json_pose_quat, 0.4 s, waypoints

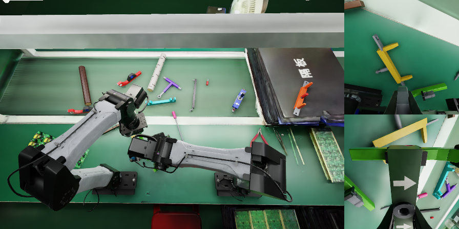R 147 72 110, 41 13 -90, 85 32 43, 26. L 195 162 116, -9 -6 -99, 34 -94 2, 14. Camera 3 5 773, 38 2 -92, 1 -100 -2
{"right": {"position": [0.147, 0.072, 0.110], "rotation": [0.134, 0.557, 0.801, 0.173], "gripper": 0.026}, "left": {"position": [0.195, 0.162, 0.116], "rotation": [0.020, 0.984, 0.172, -0.048], "gripper": 0.014}}

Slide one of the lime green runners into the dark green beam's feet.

{"right": {"position": [0.146, 0.072, 0.109], "rotation": [0.132, 0.558, 0.800, 0.177], "gripper": 0.000}, "left": {"position": [0.197, 0.162, 0.115], "rotation": [0.020, 0.984, 0.173, -0.049], "gripper": 0.000}}
